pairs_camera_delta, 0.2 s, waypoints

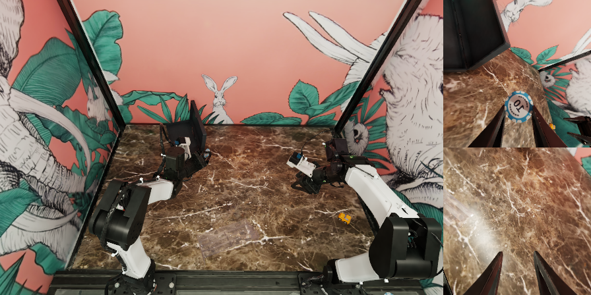R 280 125 844, -50 29 82, 52 -65 55, 49. L -63 35 925, 59 -36 73, 61 -40 -69, 38. Camera 878, 2 -63 -77

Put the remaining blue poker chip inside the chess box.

R: position x=+37 y=+20 z=-5 rotation rx=-5.7 ry=+6.6 rz=-4.7 grip=-1 | L: position x=-24 y=-12 z=+7 rotation rx=+0.6 ry=-9.6 rz=+3.2 grip=-3
